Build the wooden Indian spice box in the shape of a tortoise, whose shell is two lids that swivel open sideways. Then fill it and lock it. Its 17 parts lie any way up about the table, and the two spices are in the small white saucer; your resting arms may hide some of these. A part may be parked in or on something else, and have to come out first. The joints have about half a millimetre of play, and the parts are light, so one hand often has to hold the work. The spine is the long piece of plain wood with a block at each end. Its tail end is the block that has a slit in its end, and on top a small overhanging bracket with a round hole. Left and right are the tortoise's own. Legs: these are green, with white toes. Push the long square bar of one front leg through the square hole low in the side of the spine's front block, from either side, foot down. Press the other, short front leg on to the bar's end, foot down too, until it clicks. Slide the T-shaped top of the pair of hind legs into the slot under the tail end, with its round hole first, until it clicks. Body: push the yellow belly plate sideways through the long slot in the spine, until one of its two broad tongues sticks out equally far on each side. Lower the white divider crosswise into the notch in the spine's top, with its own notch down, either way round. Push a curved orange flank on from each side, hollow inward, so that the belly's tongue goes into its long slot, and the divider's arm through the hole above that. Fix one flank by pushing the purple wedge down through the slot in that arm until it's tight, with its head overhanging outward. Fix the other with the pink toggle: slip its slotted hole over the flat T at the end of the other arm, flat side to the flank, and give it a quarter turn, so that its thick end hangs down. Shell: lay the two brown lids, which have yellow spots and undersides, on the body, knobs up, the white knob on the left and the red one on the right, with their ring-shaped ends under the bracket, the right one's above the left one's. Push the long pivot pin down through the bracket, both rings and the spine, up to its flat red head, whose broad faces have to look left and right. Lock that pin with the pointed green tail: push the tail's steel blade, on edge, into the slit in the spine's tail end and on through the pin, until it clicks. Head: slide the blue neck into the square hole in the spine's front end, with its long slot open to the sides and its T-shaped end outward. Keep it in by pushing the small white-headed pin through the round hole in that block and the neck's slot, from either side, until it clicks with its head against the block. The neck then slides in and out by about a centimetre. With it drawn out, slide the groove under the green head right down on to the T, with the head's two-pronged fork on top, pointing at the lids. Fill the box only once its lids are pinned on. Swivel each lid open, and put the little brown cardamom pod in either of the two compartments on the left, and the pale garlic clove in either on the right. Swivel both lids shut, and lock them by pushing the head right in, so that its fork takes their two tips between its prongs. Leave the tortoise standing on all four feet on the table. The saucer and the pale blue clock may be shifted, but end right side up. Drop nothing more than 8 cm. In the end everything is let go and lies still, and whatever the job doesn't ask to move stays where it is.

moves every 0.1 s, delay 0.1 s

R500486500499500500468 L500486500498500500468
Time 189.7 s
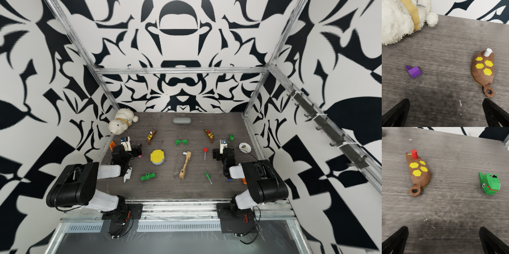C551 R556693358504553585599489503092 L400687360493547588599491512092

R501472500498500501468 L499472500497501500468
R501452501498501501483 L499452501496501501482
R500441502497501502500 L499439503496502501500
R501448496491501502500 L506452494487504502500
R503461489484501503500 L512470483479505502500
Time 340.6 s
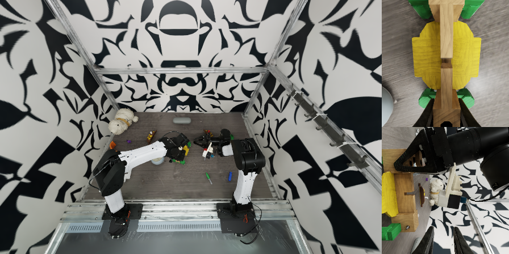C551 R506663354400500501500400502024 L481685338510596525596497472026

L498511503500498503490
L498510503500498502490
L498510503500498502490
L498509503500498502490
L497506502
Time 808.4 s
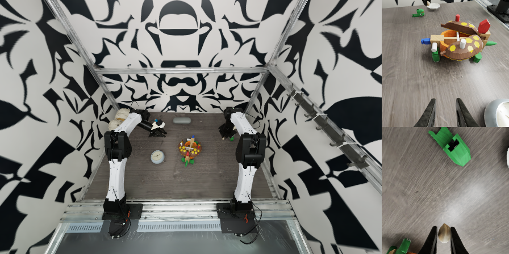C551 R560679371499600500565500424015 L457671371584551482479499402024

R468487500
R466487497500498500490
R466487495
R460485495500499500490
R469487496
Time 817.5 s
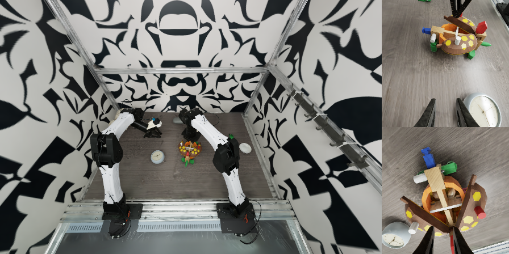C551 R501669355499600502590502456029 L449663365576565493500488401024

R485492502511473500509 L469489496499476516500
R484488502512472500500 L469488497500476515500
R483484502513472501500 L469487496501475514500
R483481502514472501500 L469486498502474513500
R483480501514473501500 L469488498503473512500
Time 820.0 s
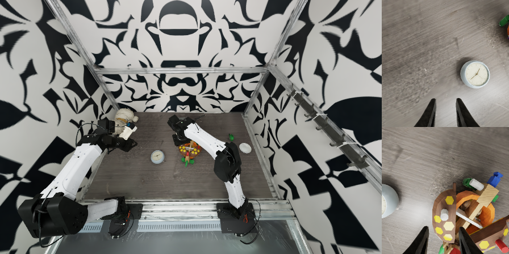C551 R486668354491597524595500533038 L417656345528584546590495456024

L491492510507496504500
L491492510507496504500
L492493509507497503500
L495495506505498502500
L497497504503499501500
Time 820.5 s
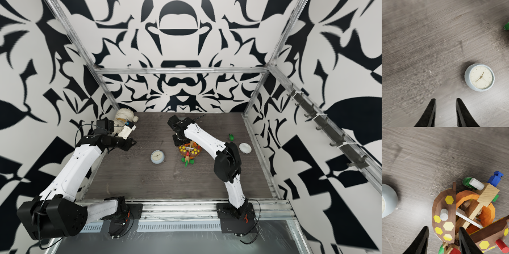C551 R486668354491597524595500533038 L415654347524582552591499459024

L499499502
hold
hold
hold
hold
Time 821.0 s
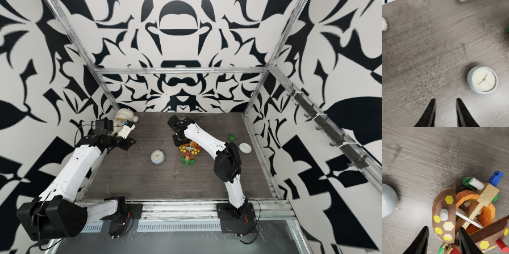C551 R486668354491597524595500533038 L415654348523582553591501459024

R499503502
R499507503500501500500
R500510505
R501513506
R501514507
R499516506
R499517506
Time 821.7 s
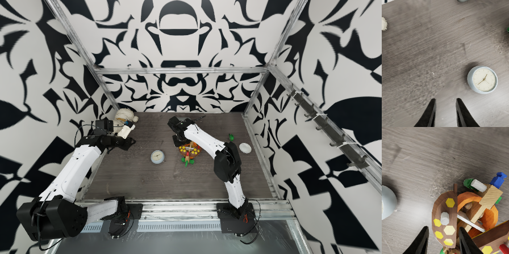C551 R486671354491596525595501533038 L415654348523582553591501459024

R499518506
R500516506
R500514505
R501513504
R501513504
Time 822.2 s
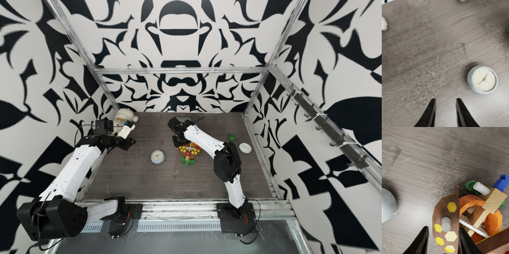C551 R485672355490596526595501532038 L415654348523582553591501459024

R502513503498501498500
R502513503498501497500
R502512502498501498500
R501509502
R501503501500500499461
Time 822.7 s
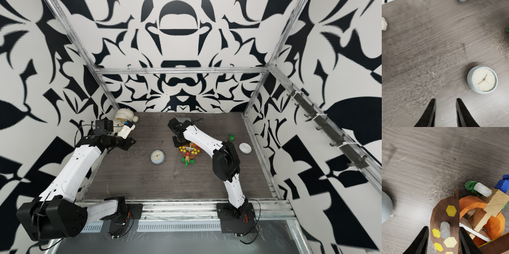C551 R486675356492597524595500532038 L415654348523582553591500459024

R500499501500500500461
R499499500500500500484
R499499500500500500489
R499499500500500500489
R500499500500500500489
R500497500
R499496500
R501496501500503500490
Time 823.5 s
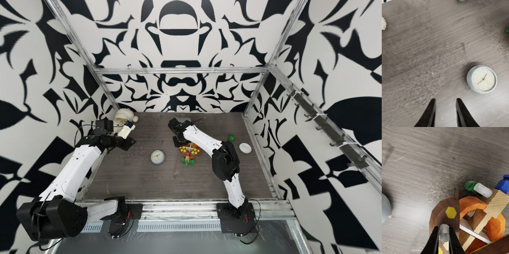C551 R486676356492597524595500532011 L415654348523582553591500459024

R503496502500506500490
R507496503501510500490
R509496504501513501490
R511496505500515501490
R512496505500517501490
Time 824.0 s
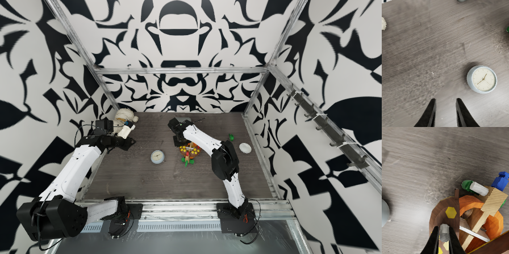C551 R487676357495597525597500523011 L415654348523582553591500459024

R513496504500517501490
R514496504500518500490
R514497503500518500490
R515497503500518500490
R515497502500518500490
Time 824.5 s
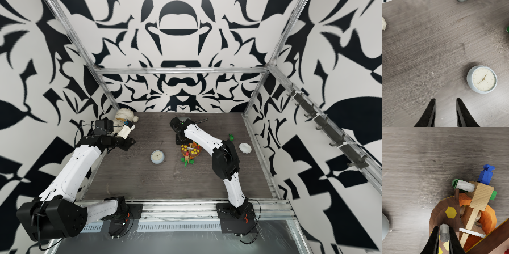C551 R490676358498597525600500505011 L415654348523582553591500459024

R515497501500517499490
R512497501500513499490
R512497500500513499490
R513497500500514499490
R511497500500511500490
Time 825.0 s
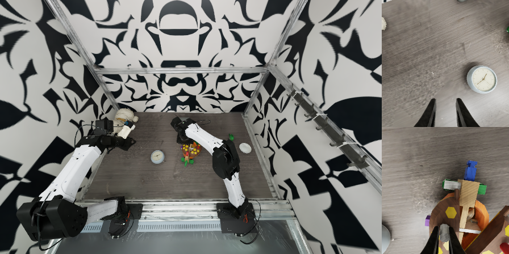C551 R494676359503597525599501487011 L415654348523582553591500459024

R511498499500510499490
R511498499500510499490
R511498499500508499490
R510498499500506499490
R508498498500505499490
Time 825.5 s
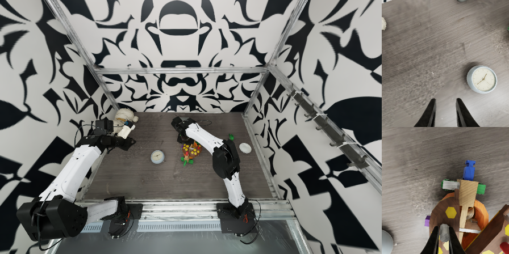C551 R495676359504597525598501481011 L415654348523582553591500459024

R508498498500504499490
R508498498500504498490
R508498498500504498490
R507498498500503499490
R506498498
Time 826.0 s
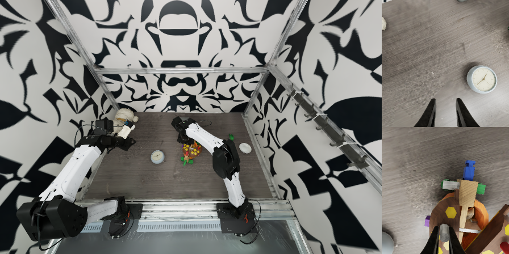C551 R495676359505597525597501478011 L415654348523582553591500459024

R506498498
R505498498
R504498499
R503498499
R501498499
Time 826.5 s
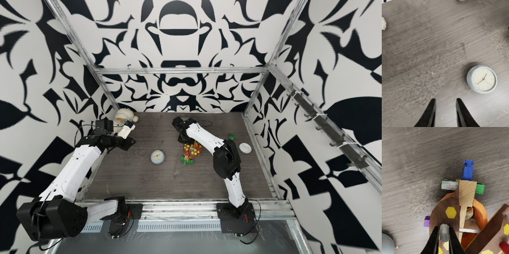C551 R496675359505597526597502476011 L415654348523582553591500459024

R501499499
R501499499
R501499499
hold
hold
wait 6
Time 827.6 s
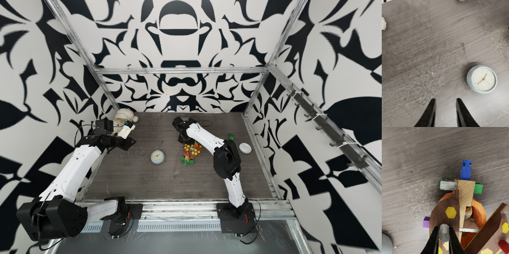C551 R497675359506597525597501476011 L415654348523582553591500459024

R500499500500501500490
R501499500500503500490
R502498500500504500490
R503498500500505500490
R504498500500506500490
R501498501501507502490
R497498502501506503490
R496497502501505503490
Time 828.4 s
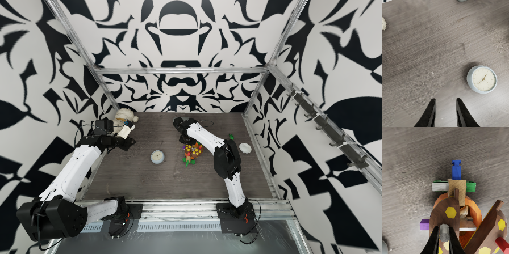C551 R500676358509597524596497473011 L415654348523582553591500459024

R495497502501504503490
R495497502501503503490
R494497502501503503490
R494497502501502503490
R494497502501501503490
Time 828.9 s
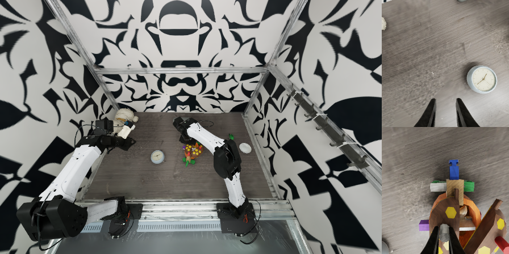C551 R500675358510597524595498470011 L415654348523582553591500459024

R494498502
R494498502
R495499501
R495500501
R497501500
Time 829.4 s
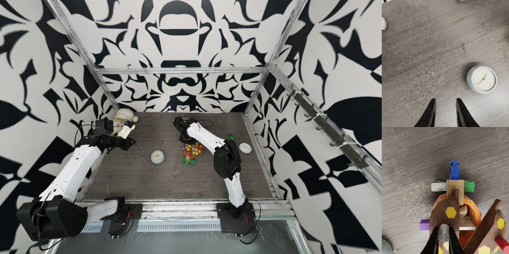C551 R500675359509597524595499469011 L415654348523582553591500459024

R497501500
R498501500
R498501500
hold
hold
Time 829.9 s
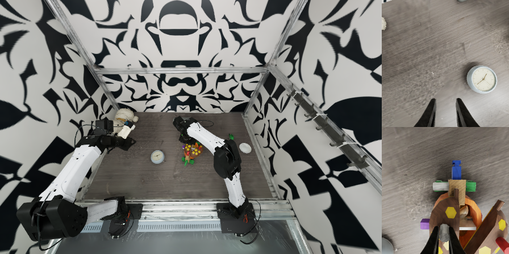C551 R499675359508597524595500469011 L415654348523582553591500459024

hold
hold
R500501500500500500522
R500501500500500500522
R501500500500500499517
hold
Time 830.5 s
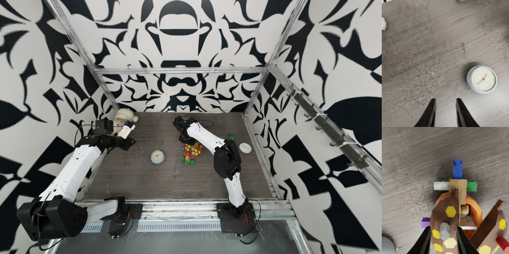C551 R499675359507597524595500469032 L415654348523582553591500459024

hold
R502502499
R500490495
R498477491
R504470491499495499506
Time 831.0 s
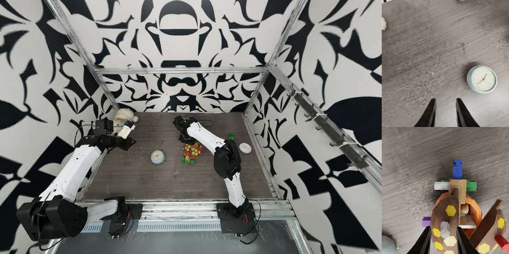C551 R498673359507597524595501470032 L415654348523582553591500459024

R509473489498490498506
R517485487496483497500
R518489488495478498500
R519494489496475499500
R518498491496474500500
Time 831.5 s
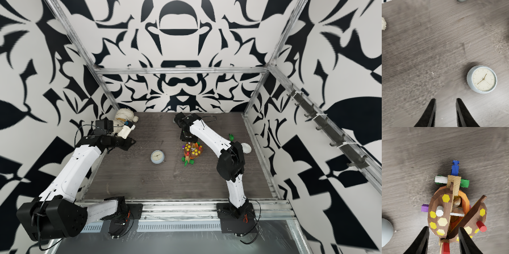C551 R502664356504597523599499487037 L415654348523582553591500459024

R515500491497473501500
R511499493498472502500
R510499493499472502500
R510499493500471503500
R510500492501471503500
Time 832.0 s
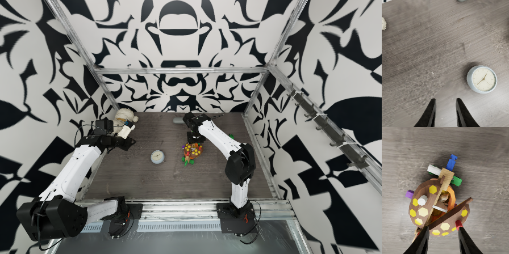C551 R510665352498598519599499517037 L415654348523582553591500459024

R509500491501471503500
R508499492502471504500
R507500492503471504500
R507501492503473504500
R505501492504475504500
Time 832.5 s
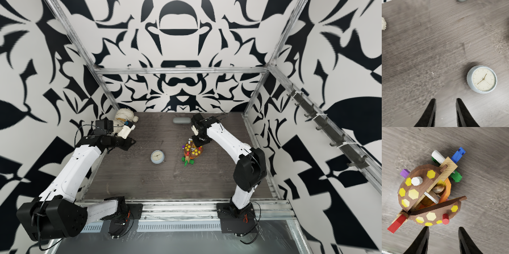C551 R516665349491598517589500547037 L415654348523582553591500459024

R502501494504478504500
R500503496503483504500
R498505498503486504500
R498508498502488503500
R498508498502490503500
